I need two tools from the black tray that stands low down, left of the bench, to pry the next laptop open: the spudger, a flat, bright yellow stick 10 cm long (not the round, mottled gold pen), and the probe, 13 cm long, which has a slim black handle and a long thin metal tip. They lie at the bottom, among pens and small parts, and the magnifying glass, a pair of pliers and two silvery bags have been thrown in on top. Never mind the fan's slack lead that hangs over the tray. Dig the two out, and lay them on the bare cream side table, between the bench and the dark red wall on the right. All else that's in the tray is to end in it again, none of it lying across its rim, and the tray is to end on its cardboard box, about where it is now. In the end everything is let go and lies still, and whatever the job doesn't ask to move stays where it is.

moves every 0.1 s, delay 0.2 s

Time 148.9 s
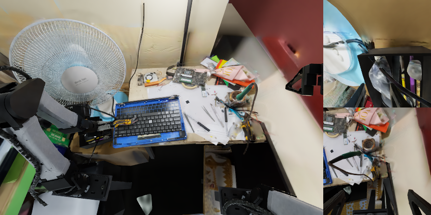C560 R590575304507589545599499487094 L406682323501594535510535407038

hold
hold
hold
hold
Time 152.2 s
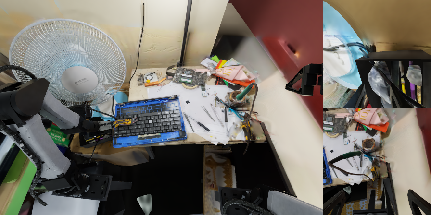C560 R590575304507589545599499487094 L407683324502593537509537408038

L501505501498500499500
L502511504497500498500
L502515506496501498500
L503520504495501497500
L503521498494500498500
L504520496493500498500
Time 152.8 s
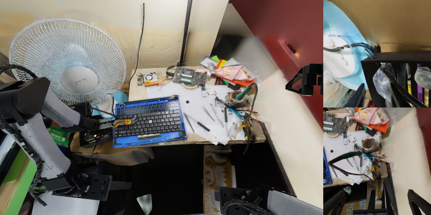C560 R590575304507589545599499487094 L406685328502592538509538408038

L503519497494500498500
L503521498494500498500
L503521498495500498500
L503520498496500499500
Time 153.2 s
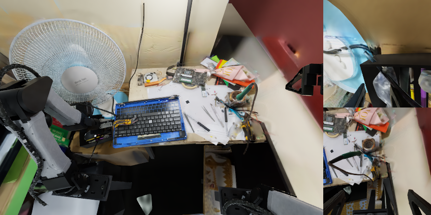C560 R590575304507589545599499487094 L406686328503593536510536407038

L503520497496500499495
L503520498496500499495
L503518497496500499492
L502517498497500499492
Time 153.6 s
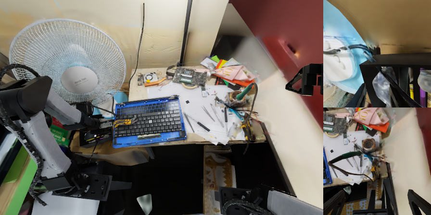C560 R590575304507589545599499487094 L406686328503594535510535407034

L502516499497500499492
L502515500498500499492
L502515501498500499492
L502515502499500499492
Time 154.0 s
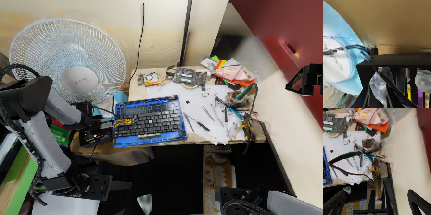C560 R590575304507589545599499487094 L406687327503594533510533406021

L502514502499500499492
L502514503499500499493
L501513503499500499494
L501513504500500499495
